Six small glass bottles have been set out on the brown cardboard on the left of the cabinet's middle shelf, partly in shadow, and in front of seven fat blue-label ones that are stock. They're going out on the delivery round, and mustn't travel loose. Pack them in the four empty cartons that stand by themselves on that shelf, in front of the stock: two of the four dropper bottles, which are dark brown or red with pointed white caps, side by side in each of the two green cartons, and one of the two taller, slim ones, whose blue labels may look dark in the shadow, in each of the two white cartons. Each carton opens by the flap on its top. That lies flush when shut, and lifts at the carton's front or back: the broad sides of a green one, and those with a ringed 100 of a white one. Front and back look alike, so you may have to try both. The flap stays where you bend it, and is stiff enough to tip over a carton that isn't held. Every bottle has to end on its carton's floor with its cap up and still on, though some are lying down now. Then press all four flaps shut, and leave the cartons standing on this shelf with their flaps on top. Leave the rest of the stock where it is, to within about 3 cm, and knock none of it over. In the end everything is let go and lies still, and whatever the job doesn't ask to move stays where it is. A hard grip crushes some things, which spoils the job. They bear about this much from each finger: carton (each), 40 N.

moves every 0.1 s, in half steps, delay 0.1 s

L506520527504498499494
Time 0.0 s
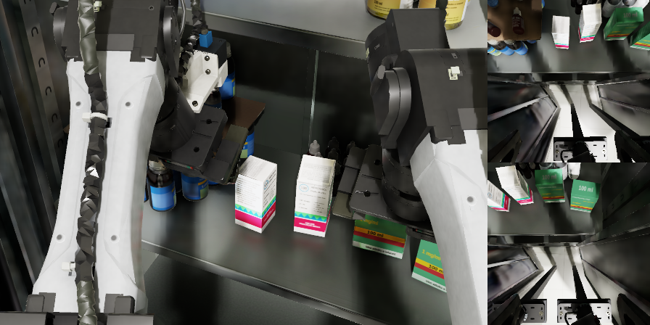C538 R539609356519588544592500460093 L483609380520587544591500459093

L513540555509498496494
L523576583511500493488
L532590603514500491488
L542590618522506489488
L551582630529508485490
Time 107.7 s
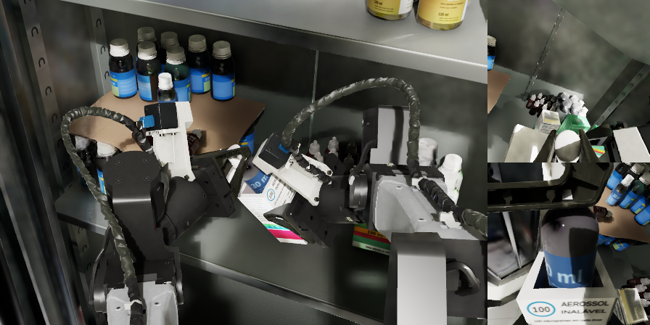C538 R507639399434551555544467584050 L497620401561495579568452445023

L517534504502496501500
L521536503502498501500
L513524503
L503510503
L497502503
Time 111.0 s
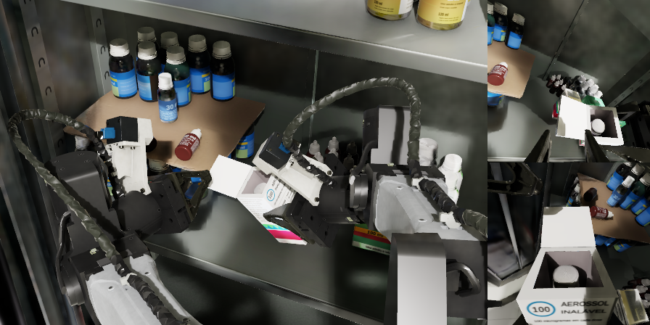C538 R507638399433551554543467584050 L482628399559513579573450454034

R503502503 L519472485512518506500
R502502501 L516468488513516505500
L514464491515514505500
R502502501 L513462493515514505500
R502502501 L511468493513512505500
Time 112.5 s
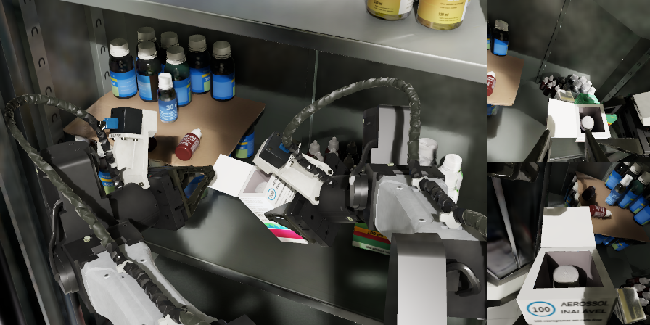C538 R508638400434551555544466583050 L483625398566510575570457443034

L479594536507496503500
L496578536504494501500
L512558536504492499500
L527526539500494498500
L529510545495494495500
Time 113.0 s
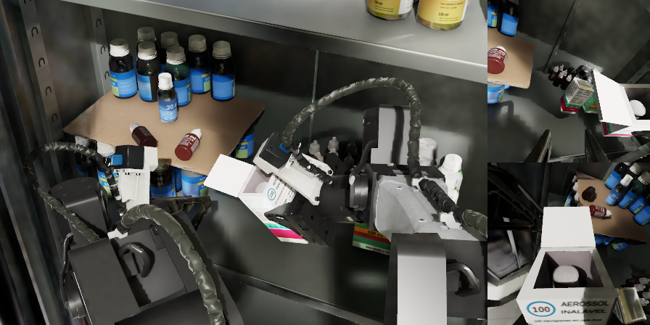C538 R508638400434551555544466583050 L483644405566511574569453445034

L519474520488494494500
L509444496486496493500
L503426487493492497500
L505436487493492497500
L520472489487490495500
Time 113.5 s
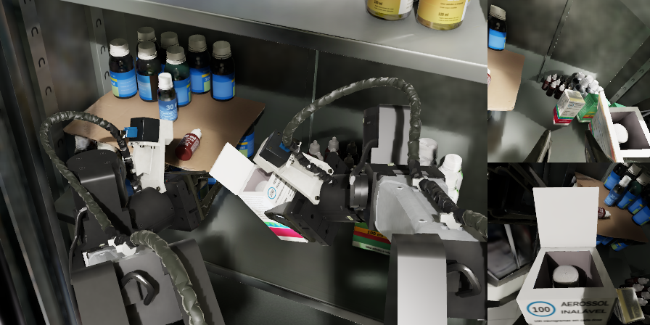C538 R508638400435551556544466583050 L487633407567509574569457442034

L537490489484488491500
L548502487488490493500
L547510489493492496500
L534534494490492494500
L526550498488492494500
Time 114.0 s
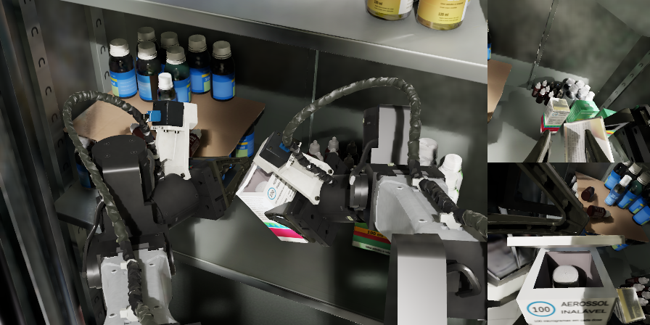C538 R508638400435551556544466583050 L496626404567508574569458441034

L512544499489492496500
L506530501491494496500
R498496500 L478514483491496498500
R498496500 L453502464489496496500
R498496500 L459502464489498498500
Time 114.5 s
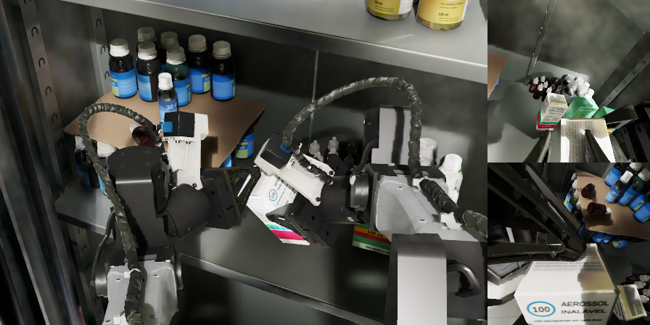C538 R508639399435552556545467583050 L497629403566509575570456444034

L488504474491504498500
L513512485491510498500
L510516491491506496500
L507514494493504497500
L505512497493502497500
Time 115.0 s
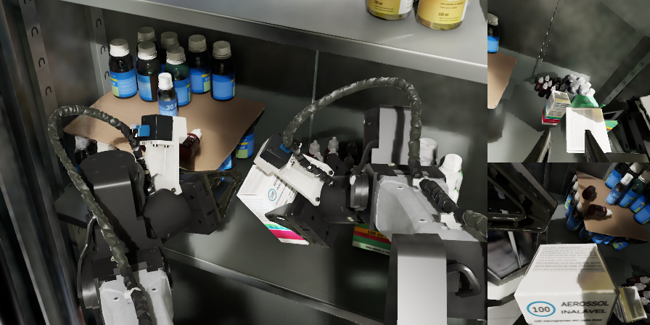C538 R508638399434551555544467583050 L492627399565509576571456445035

L503510497
L504508499
L502506500
hold
hold
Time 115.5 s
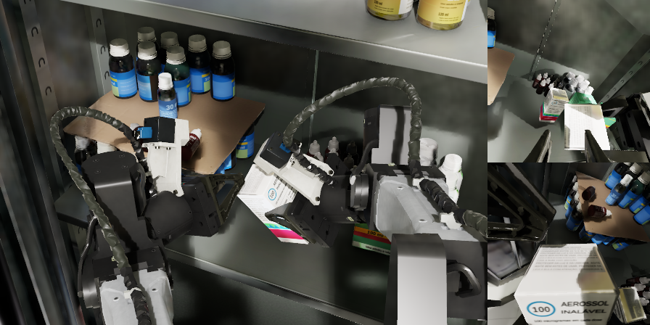C538 R508638399434551555544466583050 L493628399566510574569454445035

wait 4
L475508514497484513500
L451512528494468526500
R501498531504520507500 L429504539494456546500
R504494561509540514500 L412486547498452564500
R500504588510564524500 L403476551499452574500
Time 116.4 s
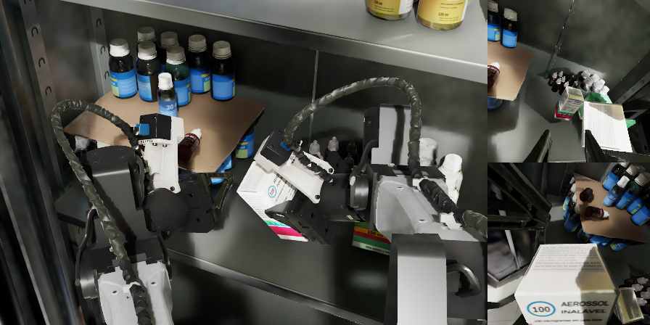C538 R507637401435549558547466581050 L487629402554520582581462456035

R499516603508582533500 L399476550495454577500
R501524609509590539500 L409478544493462565500
R506526607512594542500 L425474538494470555500
R515518601518596543500 L454478523497482533500
R520506596525596546500 L480482511502492516500
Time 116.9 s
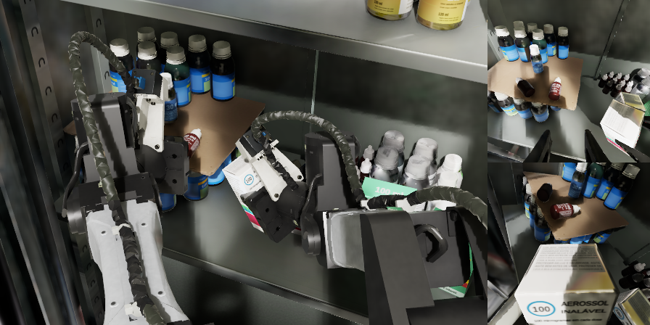C538 R501646415455541579578476557050 L472625412522537590597495478035

R530496583536592547500 L492484502504498507500
R537492571544590549500 L498480500505500505500
R546494557552586547500 L498480500505500505500
R550498546555582545500 L498480500505500505500
R545506537550568538500 L498480500505500505500
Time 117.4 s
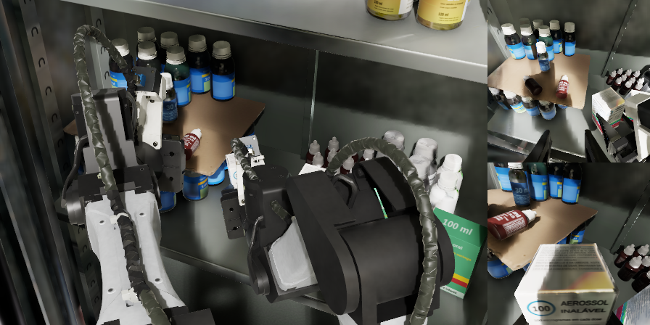C538 R499657429487523596598490515050 L470626413519539590598498480035

R539508534544556531500 L498478500505500505500
R531502528534538521500 L498478500505500503500
R522512517519524512500 L500482502
R520508506510516508500 L500490500
R518506500505514505500
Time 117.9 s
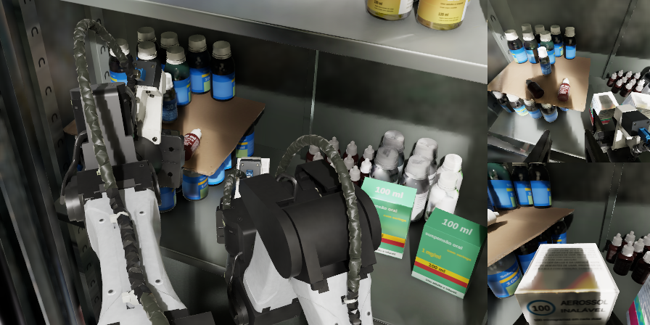C538 R500664435506507600600499494050 L470623413518538591598500480035

R518506498503512505500
R518506498503512503500
R518506498503512503500
R518506498503512503500
R516506498501510504500
R512506497500508502500
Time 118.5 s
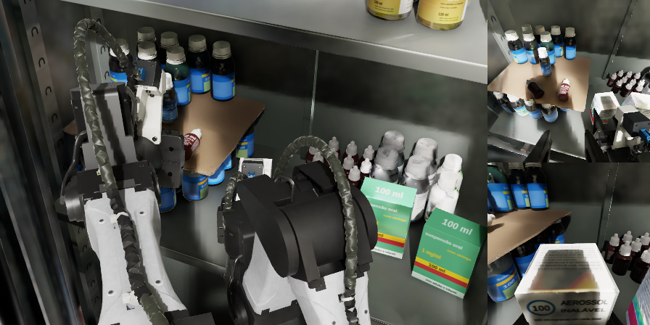C538 R501664435508506600600501492050 L470623413518538591598500480035

R508506498
R504506499
R502506500
R500506500
R500506498
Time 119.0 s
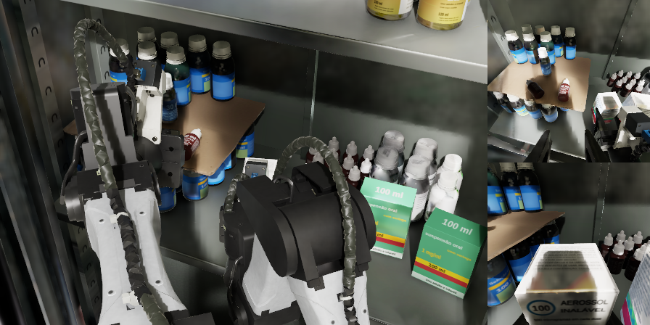C538 R503664435511505599599502489050 L470623413518538591598500480035

R500506498
R500506498
R500506498
R500506498
R500506498
R500506498
R500504500
R500506500498500499523
R500504500498500499523
R500504500498500499514
R500504500
hold
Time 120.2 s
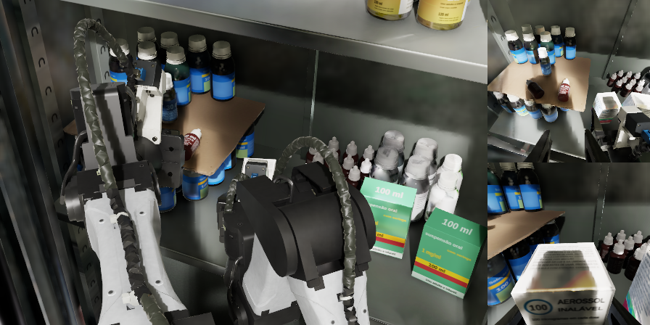C538 R503664435511505599599502489072 L470623413518538591598500480035

hold
hold
hold
R499492478502502501500
R498482455
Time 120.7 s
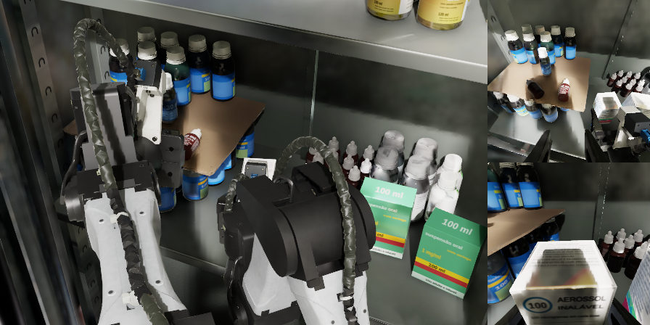C538 R503665435511506599599502489072 L470623413518538591598500480035

R502476436505504503500
R503454432509506504500
R533438445516518509500
R561442453519530510500
R588458463515542505500
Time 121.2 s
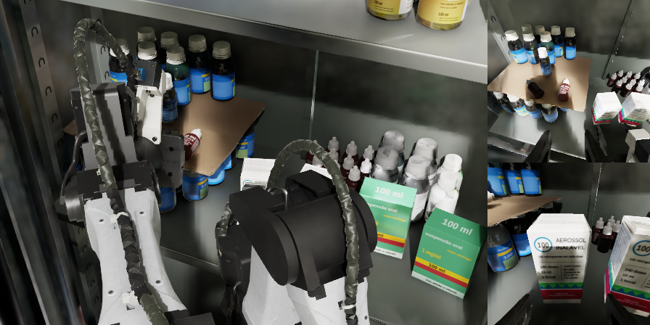C538 R504667423515510598599498486072 L470623413518538591598500480035

R600472469511550502500
R583464497511542502500
R567456522511532504500
R538458524511520504500
R519464518509510502500
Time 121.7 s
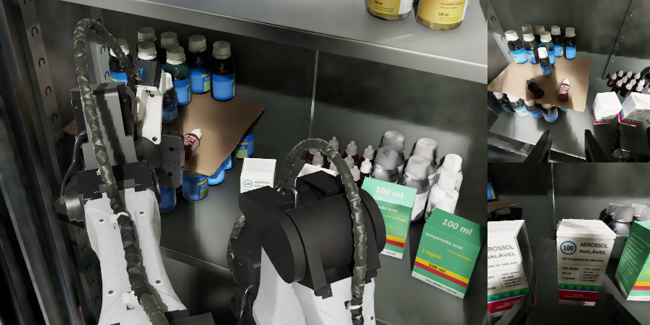C538 R518665421536507593593498464072 L470623413518538591598500480035

R507474504505504503500
R507478503
R507476503505504503500
R507472503507504503500
R505474503507502503500
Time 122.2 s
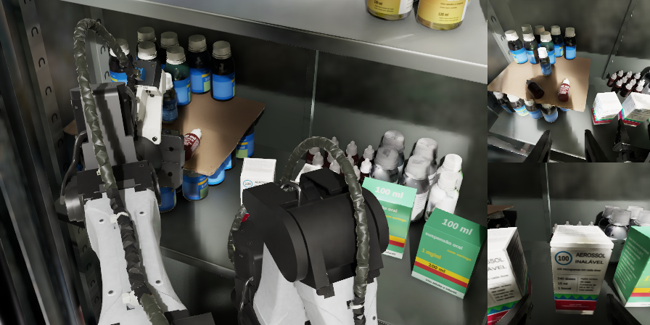C538 R519664422538507592592498462072 L470623413518538591598500480035

R505480503507502503500
R502490501
R500494502
R499496502
R498496500
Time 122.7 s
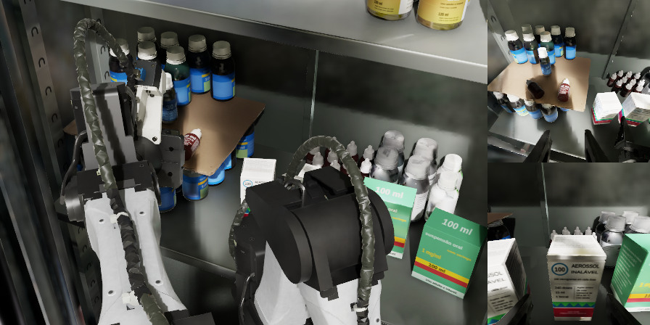C538 R519662422540506592592499460072 L470623413518538591598500480035

hold
hold
hold
hold
hold
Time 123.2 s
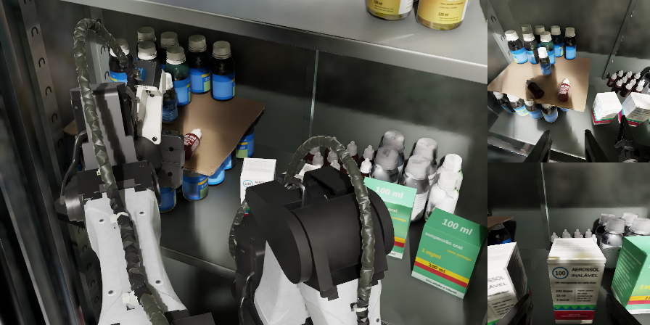C538 R519661422540504592592501460072 L470623413518538591598500480035

R500504500
R507506504498498499500
R514508509
R519512522
R518514535
R514516544498494499500
R515524546495494497500
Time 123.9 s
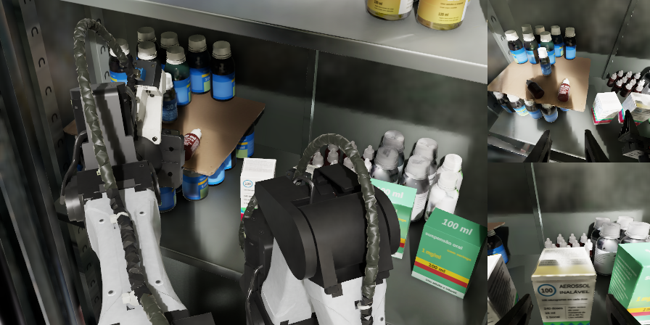C538 R524659425542503591591503458072 L470623413518538591598500480035

R507530529491494496500
R500532516489494496500
R493532506489494496500
R493530504489494496500
R493530504491494496500
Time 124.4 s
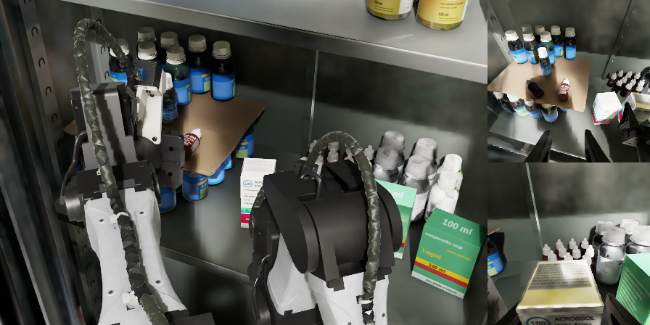C538 R526659429542502591591504458072 L470623413518538591598500480035

R493530504491494496500
R495526503491496496500
R497516503493498497500
R499504502
hold
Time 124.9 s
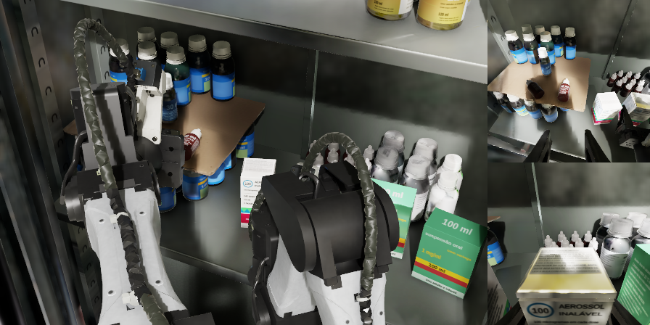C538 R525663430540505592592501460072 L470623413518538591598500480035

hold
hold
R502498500502500500494 L500500500500500500535
R502498500502500500494 L500500500500500500535
R500498500502500500488 L500500500500500500518
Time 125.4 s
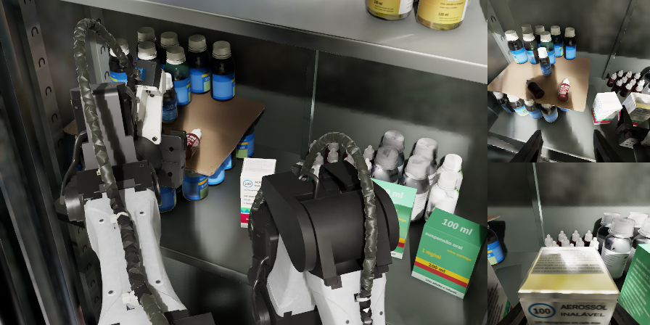C538 R525663430539505592592500460068 L470623413518538591598500480060

R502498500502500500488
R502496500502500501488
R502496500502500501488
R500496500502500501488
R500498500500500502488
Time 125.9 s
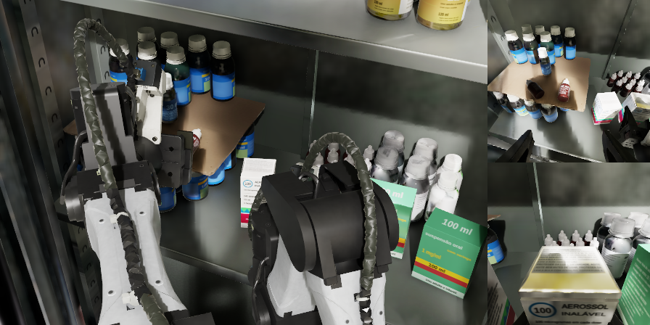C538 R525663430539505592592500461050 L470623413518538591598500480069

R500498500502500501494
R500498500500500502494
R500498500500500500494
R500498500500500500504
R493486496493494497500
R485476489487488495500
R474474475471466488500
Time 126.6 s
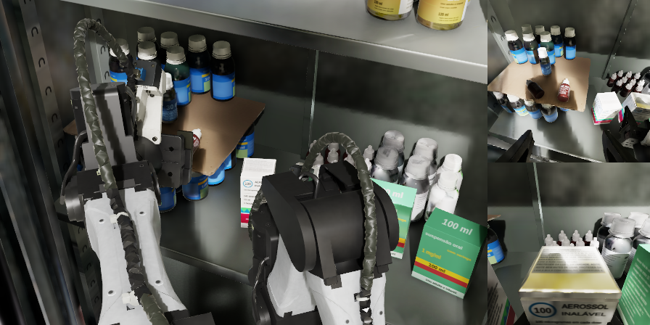C538 R525663430539506592592499461049 L470623413518538591598500480069

R465474465458448485500
R465476457453436482500
R464484453450430479500
R459498446451426474500
R453506439451422472500
